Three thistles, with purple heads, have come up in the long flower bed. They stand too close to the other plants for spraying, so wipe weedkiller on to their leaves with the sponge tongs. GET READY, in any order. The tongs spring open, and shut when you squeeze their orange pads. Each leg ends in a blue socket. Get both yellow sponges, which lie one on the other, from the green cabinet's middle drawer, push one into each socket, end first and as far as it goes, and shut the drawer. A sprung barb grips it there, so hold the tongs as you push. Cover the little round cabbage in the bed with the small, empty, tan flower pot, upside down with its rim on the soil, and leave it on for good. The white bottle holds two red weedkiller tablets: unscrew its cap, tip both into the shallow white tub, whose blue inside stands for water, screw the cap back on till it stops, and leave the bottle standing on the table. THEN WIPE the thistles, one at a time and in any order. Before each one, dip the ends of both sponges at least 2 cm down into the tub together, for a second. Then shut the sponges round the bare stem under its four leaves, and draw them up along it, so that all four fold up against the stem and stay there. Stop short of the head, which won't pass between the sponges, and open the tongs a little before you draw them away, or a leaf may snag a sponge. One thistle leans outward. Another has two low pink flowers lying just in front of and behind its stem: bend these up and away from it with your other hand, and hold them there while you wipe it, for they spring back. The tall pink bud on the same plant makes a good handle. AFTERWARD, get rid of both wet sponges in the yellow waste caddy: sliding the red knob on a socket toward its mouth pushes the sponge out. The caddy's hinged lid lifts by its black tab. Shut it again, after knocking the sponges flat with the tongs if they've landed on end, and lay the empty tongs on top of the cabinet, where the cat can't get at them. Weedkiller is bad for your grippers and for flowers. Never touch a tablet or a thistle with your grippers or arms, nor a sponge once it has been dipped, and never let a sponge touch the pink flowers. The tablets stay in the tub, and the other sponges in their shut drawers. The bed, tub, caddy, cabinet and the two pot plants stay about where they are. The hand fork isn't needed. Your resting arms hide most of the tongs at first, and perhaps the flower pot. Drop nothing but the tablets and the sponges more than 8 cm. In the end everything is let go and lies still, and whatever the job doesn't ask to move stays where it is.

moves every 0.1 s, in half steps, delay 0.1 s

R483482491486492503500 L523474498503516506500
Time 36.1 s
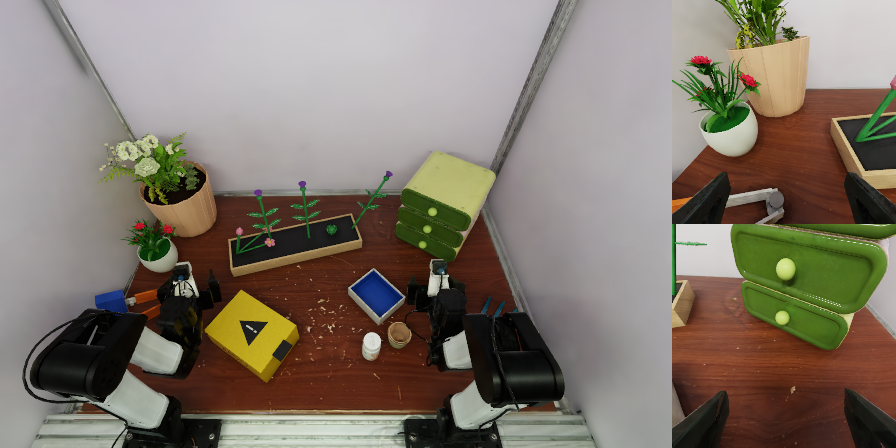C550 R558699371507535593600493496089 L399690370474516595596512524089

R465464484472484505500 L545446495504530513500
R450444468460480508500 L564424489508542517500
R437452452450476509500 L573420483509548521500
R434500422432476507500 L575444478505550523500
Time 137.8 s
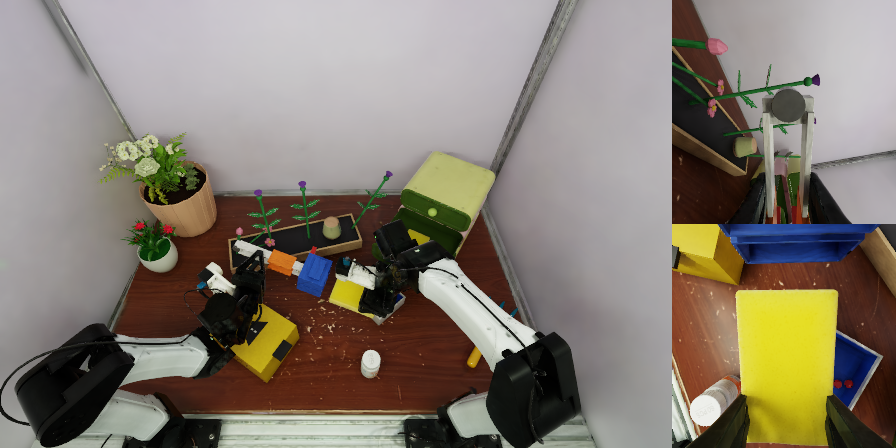C550 R511681345458590513533501594053 L448666368516497599516402495029

L501508501
L500506500
L500504500
hold
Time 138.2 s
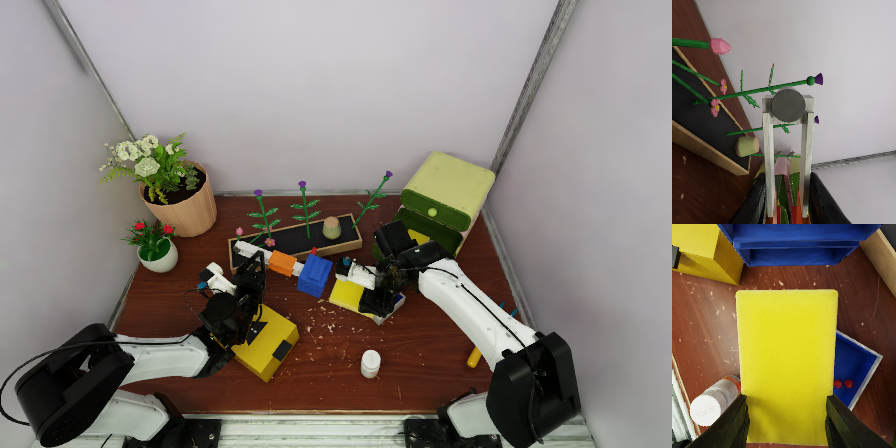C550 R511681345458590513533501594053 L448667368516498599517402496029

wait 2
R494500506500498503500
R488498511500498506500
R483498517500496508500
R477498522501496510500
R481498521503498509500
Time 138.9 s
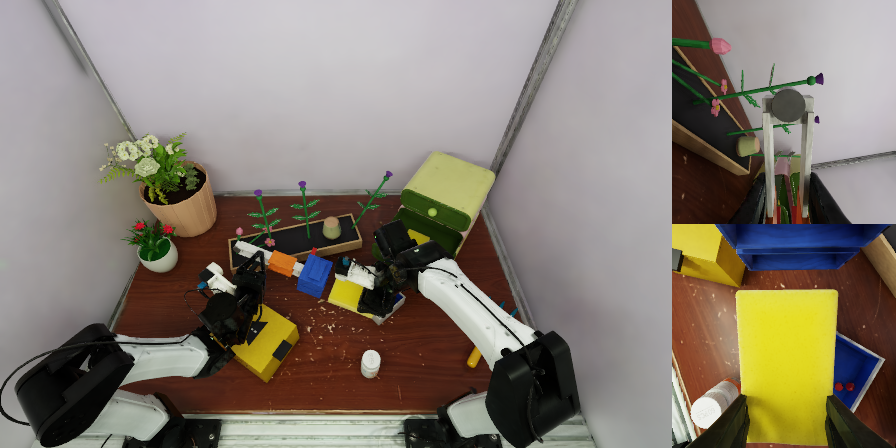C550 R509682345456589512532503595053 L448667368516499599517402496029

R485492519504498507500
R490490515503498506500
R493492513
R491492514
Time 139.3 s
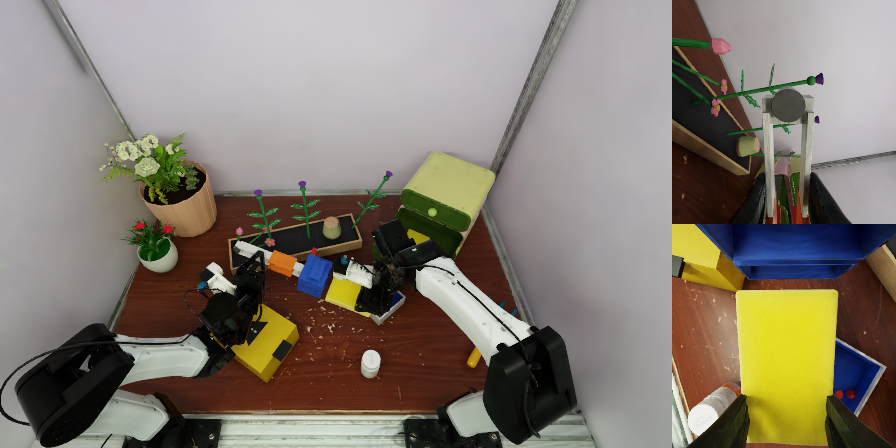C550 R508682346454588512531503595053 L448667368516499599517402496029

R487492515
R484490515
R484490512
R481490509
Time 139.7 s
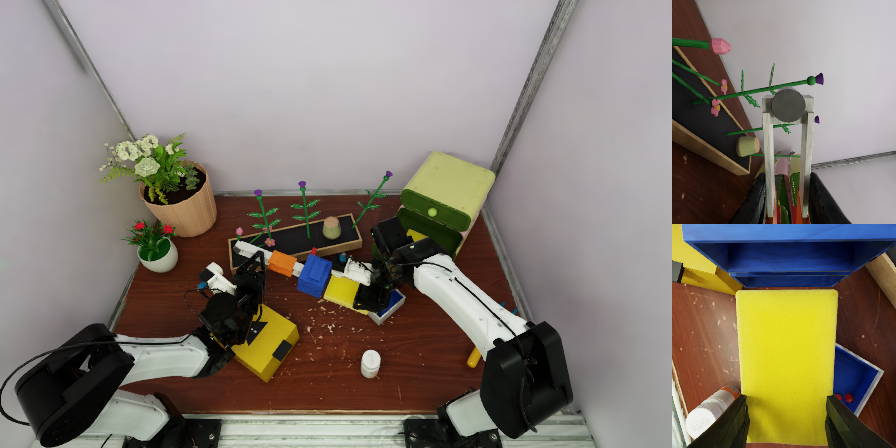C550 R507681348453588512531503595053 L448667368516499599517402496029

R479492509
R471490513
R467490515
R463488519
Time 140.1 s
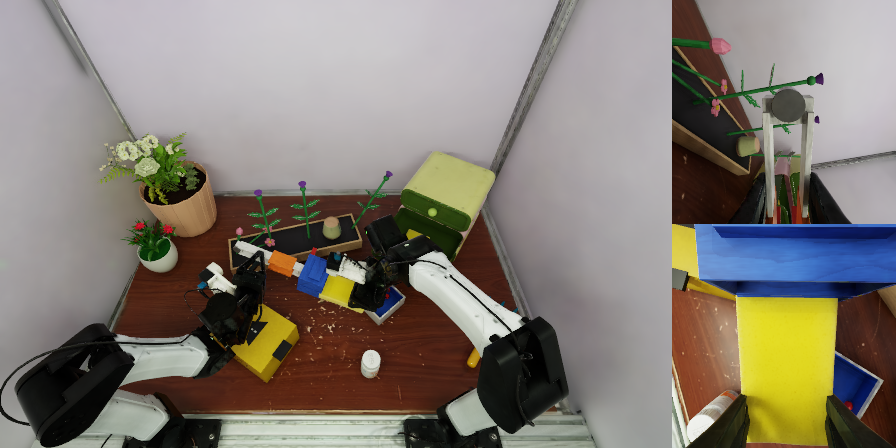C550 R504681348453587511529503596053 L448667368516499599517402496029

R457488519
R459488517
R463490516
R467490512
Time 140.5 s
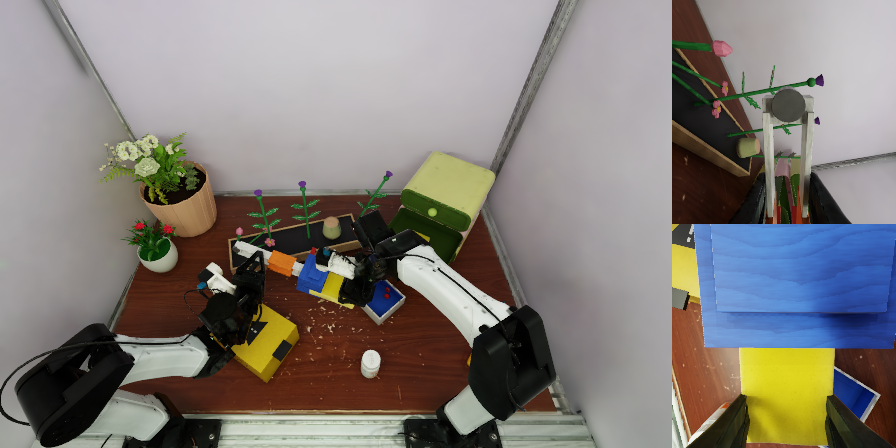C550 R498679351453588512530503595053 L448667368515499599518402496029

R476494509 L504500499
R477494508 L507500499
R476494507 L507500499
R474494508 L507500499
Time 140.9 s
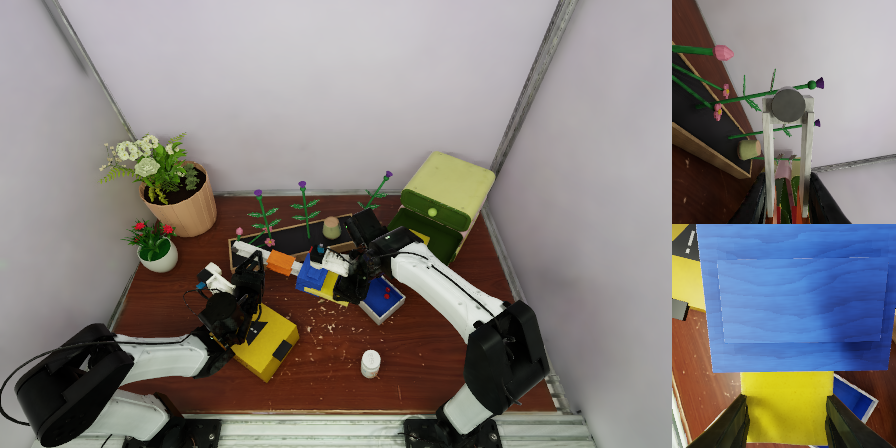C550 R495679352453588512530503595053 L447667368514499599518402496029

R473494509 L504500499
R476494509
R481496507
R489498505
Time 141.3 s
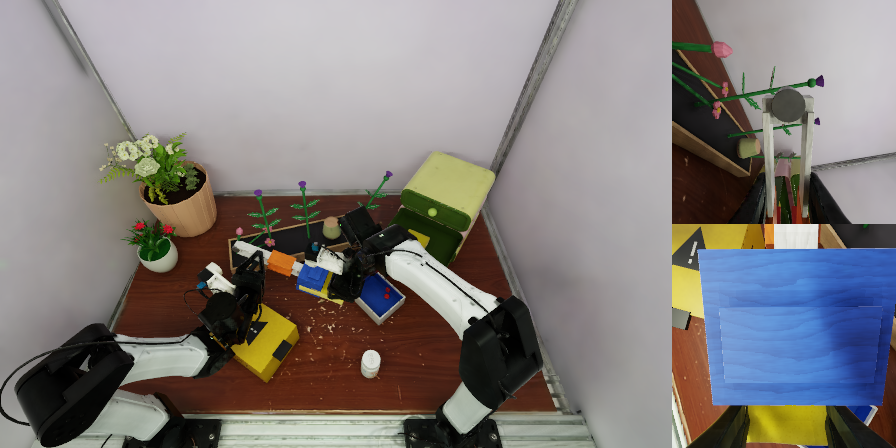C550 R492678353453587512530503595053 L448667368515499599518402496029

R490498504
R491498505
R491498505
R493498504
R493500504
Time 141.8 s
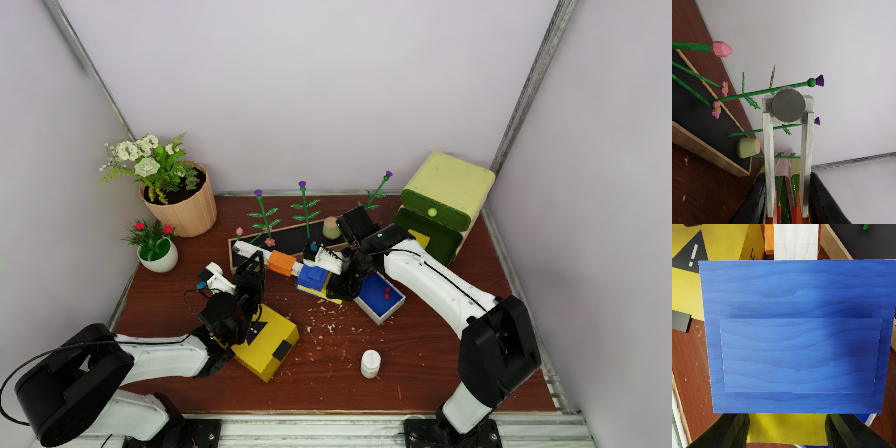C550 R492678353453587512530503595053 L448667368515499599518402496029

R497500503
R497500503
hold
hold
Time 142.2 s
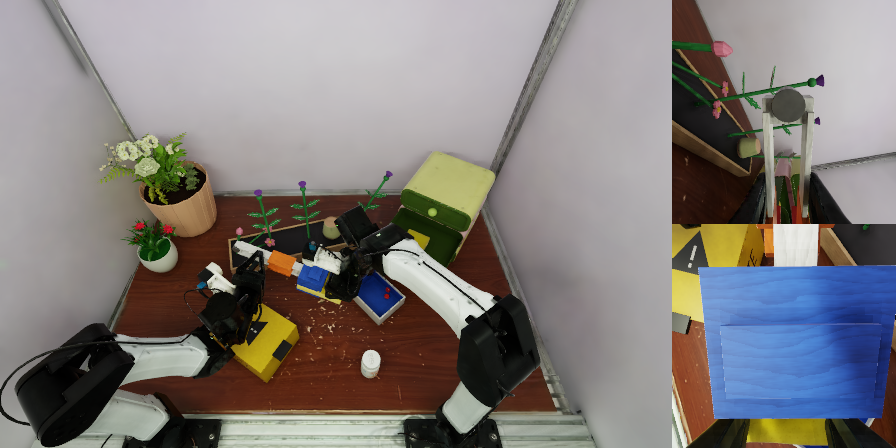C550 R491678353453588512531503595053 L448667368515499599518402496029

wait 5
R500498503501500501536
R501498501501500501536
R503500500500500500521
R507502496 L494502503
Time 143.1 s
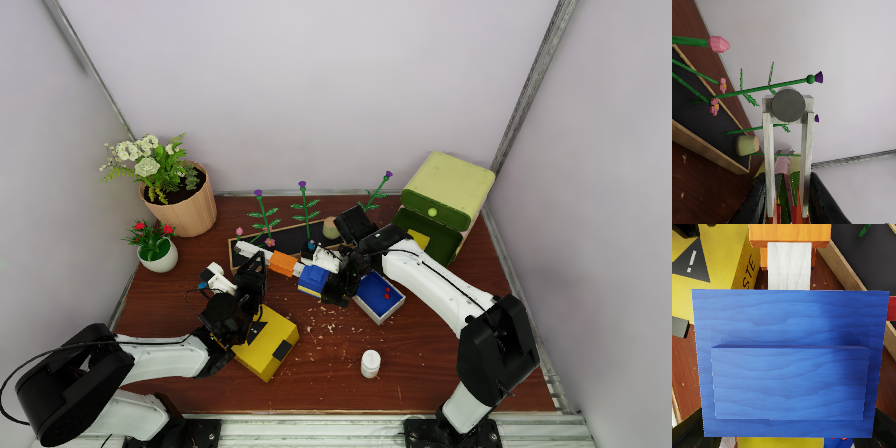C550 R490678354452587514531502595088 L449667368517498599517402495029

R509504495 L494504503
R509504495 L494504503
R530482488 L494504503
R551460481 L494502503
R562434490496514496500 L496502501
